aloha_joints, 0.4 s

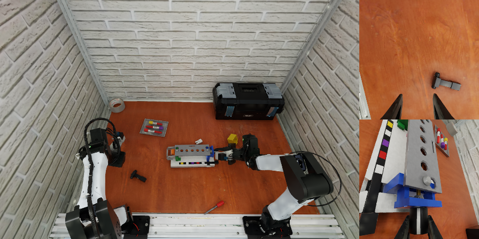R joints 11 95 33 21 -43 -80, 333 -126 60, 41 77 -49, 76 1 65, 22. L joints 20 68 53 -56 11 28, 249 358 134, 36 -6 -93, -18 -98 -1, 39. Camera -118 80 895, 62 0 -78, 0 -100 1
[0.341, 1.184, 0.923, -0.971, 0.187, 0.488, 0.42, 0.187, 1.664, 0.579, 0.365, -0.750, -1.396, 0.23]

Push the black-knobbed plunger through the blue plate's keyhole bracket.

[0.341, 1.184, 0.923, -0.971, 0.187, 0.488, 0.43, 0.196, 1.688, 0.499, 0.603, -0.714, -1.430, 0.00]
